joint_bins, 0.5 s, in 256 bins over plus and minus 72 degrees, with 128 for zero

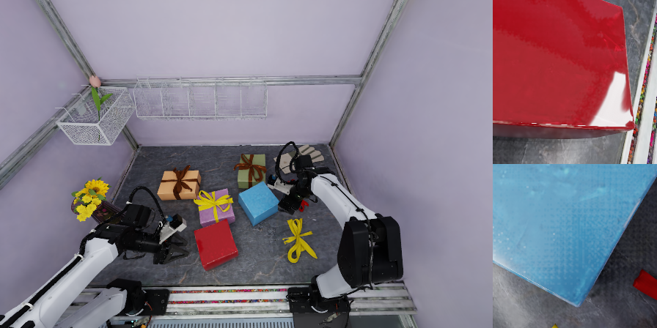R joints 7 92 68 -54 -16 -52, 319 -220 101, 17 31 -94, 86 -51 -1, 78. L joints -8 57 32 -52 51 43, 142 149 109, 2 -78 -62, -85 -34 40, 44. Camera -52 -64 791, 64 0 -77, -1 -100 -1

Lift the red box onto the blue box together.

154 111 104 150 115 111 226 128 128 128 128 128 128 130
